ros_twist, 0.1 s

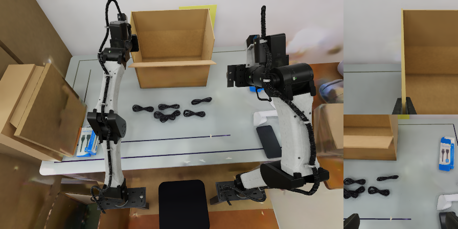R 329 -230 395, 69 0 -72, 1 -100 0, 93. L 637 192 320, 90 -2 -43, -2 -100 0, 4. Camera -86 26 895, 48 -1 -88, -6 -100 -2

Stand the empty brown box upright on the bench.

right_twist: {linear: {x: 0.000, y: 0.000, z: 0.000}, angular: {x: 0.00, y: 0.00, z: 0.00}}
right_gripper: {position: 0.094}
left_twist: {linear: {x: -0.033, y: 0.008, z: 0.014}, angular: {x: 0.00, y: 0.02, z: 0.02}}
left_gripper: {position: 0.032}
